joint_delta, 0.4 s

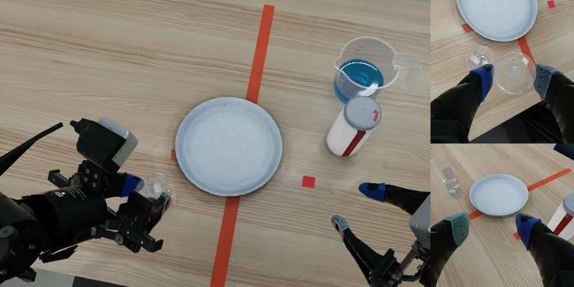R joints -4 72 -55 92 33 13 39, 207 -145 161, 55 78 -31, 82 -58 0, 45. L joints 26 -46 19 121 -46 5 34, 192 96 141, 48 -48 -74, -42 -86 28, 37. Camera 57 -6 656, 38 6 -92, 15 -99 0

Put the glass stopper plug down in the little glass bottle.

R499500500501500500500502 L507487526518593554524487
